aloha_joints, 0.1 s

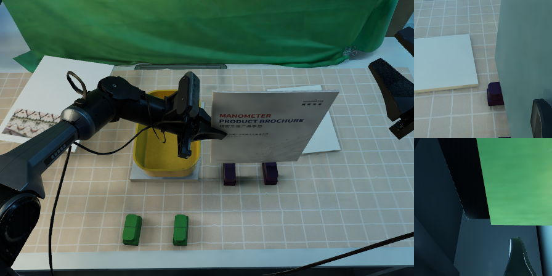R joints -22 50 -59 89 54 16, 266 -212 475, 84 53 12, 7 12 -99, 45. L joints -23 103 -78 -67 63 105, 329 -14 204, -1 -88 -47, -100 3 -3, 5. Camera -4 5 732, 52 1 -86, 1 -100 -1
[-0.405, 1.805, -1.365, -1.170, 1.108, 1.829, 0.05, -0.385, 0.871, -1.032, 1.548, 0.944, 0.274, 0.45]

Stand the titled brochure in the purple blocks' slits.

[-0.408, 1.811, -1.361, -1.181, 1.114, 1.822, 0.00, -0.385, 0.871, -1.032, 1.548, 0.944, 0.274, 0.45]
